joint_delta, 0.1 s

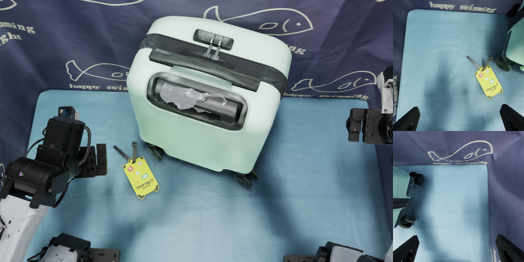R joints -13 76 97 -83 -6 -10, 274 -353 304, 46 1 -89, -1 -100 -2, 95. L joints -15 55 63 -71 -11 -18, 215 283 222, 49 6 -87, 9 -100 -2, 95. Camera -79 10 1061, 40 1 -92, 3 -100 0

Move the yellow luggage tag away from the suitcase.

L367473422514387287500
